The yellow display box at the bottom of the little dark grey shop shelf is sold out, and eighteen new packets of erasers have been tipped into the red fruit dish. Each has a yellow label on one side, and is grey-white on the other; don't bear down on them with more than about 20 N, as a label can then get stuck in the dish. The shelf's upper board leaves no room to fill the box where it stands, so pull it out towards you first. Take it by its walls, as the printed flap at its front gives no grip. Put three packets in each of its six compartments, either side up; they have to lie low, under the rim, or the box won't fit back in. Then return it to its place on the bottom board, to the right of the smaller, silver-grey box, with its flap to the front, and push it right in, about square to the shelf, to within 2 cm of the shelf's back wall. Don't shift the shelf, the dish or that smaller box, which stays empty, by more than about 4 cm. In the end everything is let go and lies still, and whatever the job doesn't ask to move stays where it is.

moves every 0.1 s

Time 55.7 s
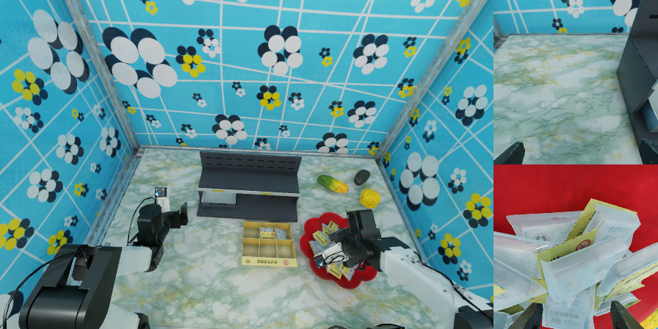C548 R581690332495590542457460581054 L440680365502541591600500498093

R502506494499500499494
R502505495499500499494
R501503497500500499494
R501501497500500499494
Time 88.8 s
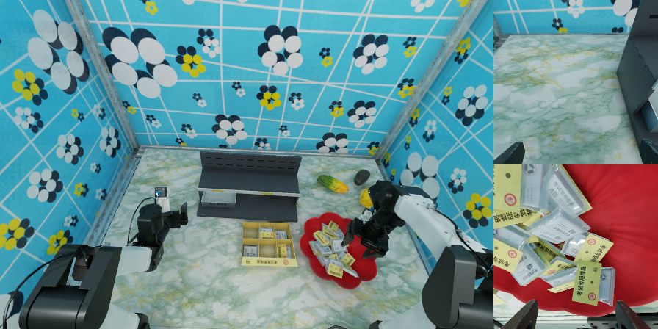C548 R589678323476596485587514453063 L440680365502541591600500498093

R508498476472506498500
R505498475479504498500
R503498477484503498500
R502499478487502499500
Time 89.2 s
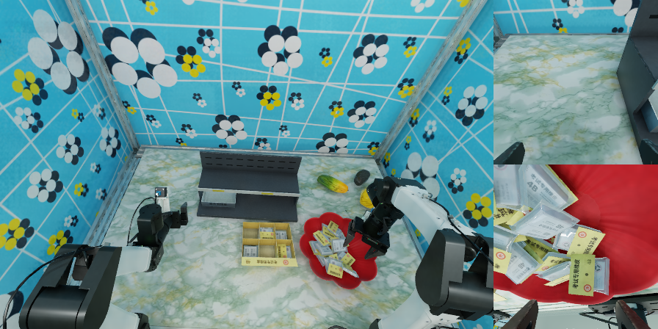C548 R589678321476594475586509449063 L440680365502541591600500498093

R502499480489501499500
R502500482490501499500
R502500483490501499500
R502500485491501499500
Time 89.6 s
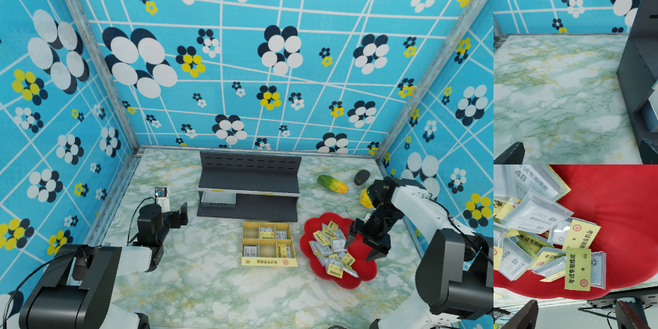C548 R590677319476592471585506448063 L440680365502541591600500498093

R501501488493501499500
R500500492496500499500
R500500495
R500501497
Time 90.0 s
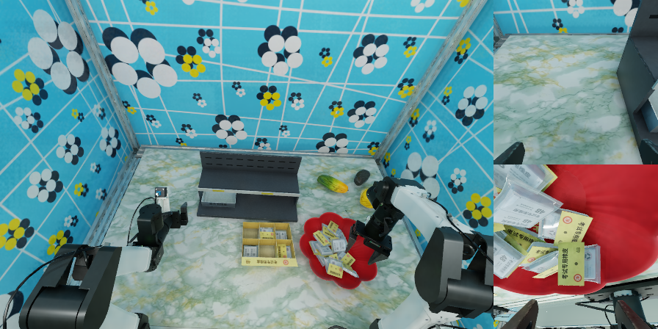C548 R590677317476591467585503447063 L440680365502541591600500498093

R499501498
hold
hold
hold
hold
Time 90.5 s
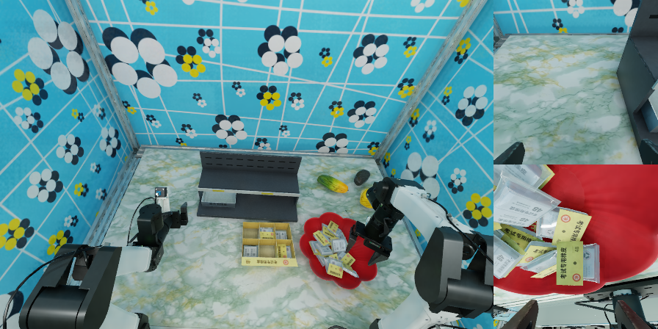C548 R590677316476591466585502447063 L440680365502541591600500498093

hold
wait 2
R496500507501503500507
R492500513500507500507
R484499527500514500505
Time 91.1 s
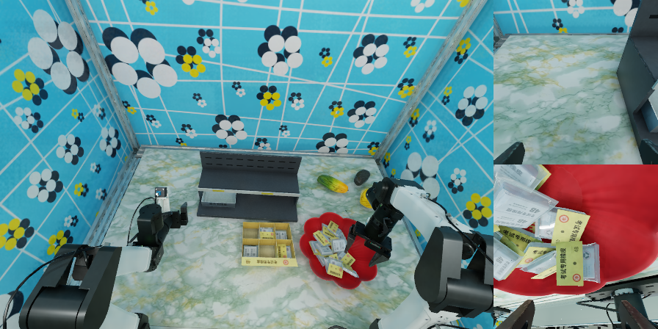C548 R589678317476591465583501444069 L440680365502541591600500498093

R476499540500519500500
R470497547501523501500
R469497547500525501500
R470497544500525502500
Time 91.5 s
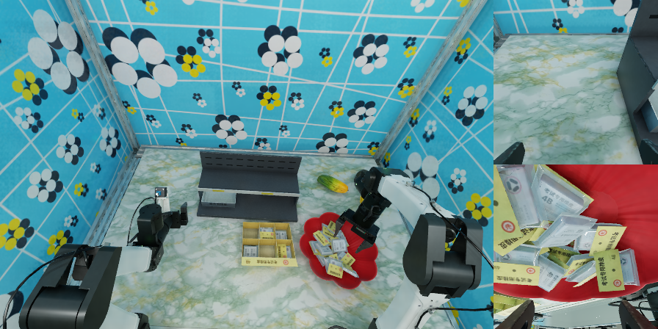C548 R583678329472591469571498430069 L440680365502541591600500498093

R472497542500524502500
R476497533500519502500
R481497527501515502500
R487498519502510502500
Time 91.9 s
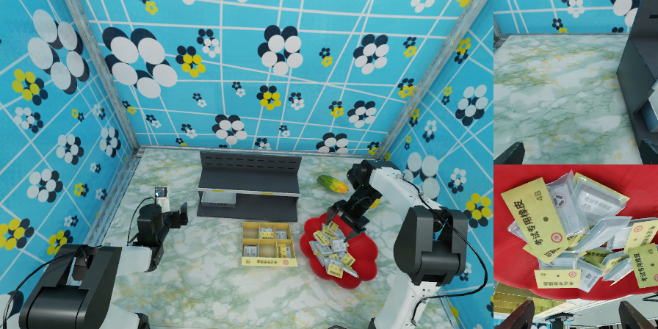C548 R578677337467590473558496418069 L440680365502541591600500498093

R491498514502506502500
R493498512503503502500
R493498511503502502500
R493499511503501502500
